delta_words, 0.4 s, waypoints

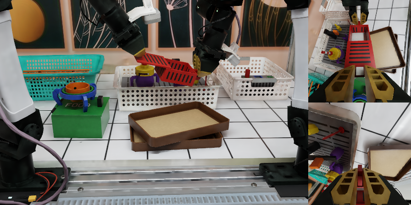R 134 268 915, -30 95 11, 28 19 -94, 9. L -38 189 849, 52 80 31, 24 21 -95, 16. Camera 403, 0 37 93, 100 0 0

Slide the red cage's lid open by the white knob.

R left 1 up 1 tipaway 0 close 9 L left 13 up 17 near 8 ccw 1 open 14
